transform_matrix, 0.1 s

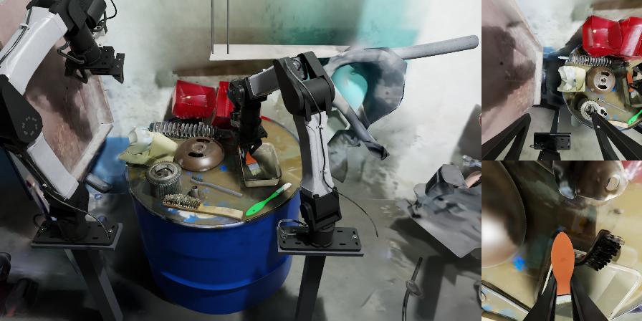R 321 -120 39, 11 6 -99, 43 -90 -1, 19. L 273 257 319, 46 0 -89, 1 -100 0, 92. Camera -614 -133 790, 77 3 -64, 3 -100 0
right matrix: 0.896 0.431 0.107 0.321 0.427 -0.902 0.057 -0.120 0.121 -0.005 -0.993 0.039; gripper: 0.019
left matrix: 0.887 0.008 0.462 0.273 0.007 -1.000 0.005 0.257 0.462 -0.001 -0.887 0.319; gripper: 0.092

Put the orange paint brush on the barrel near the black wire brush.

right matrix: 0.895 0.431 0.118 0.319 0.427 -0.902 0.059 -0.122 0.132 -0.003 -0.991 0.046; gripper: 0.008
left matrix: 0.887 0.008 0.463 0.273 0.007 -1.000 0.004 0.257 0.463 0.000 -0.887 0.319
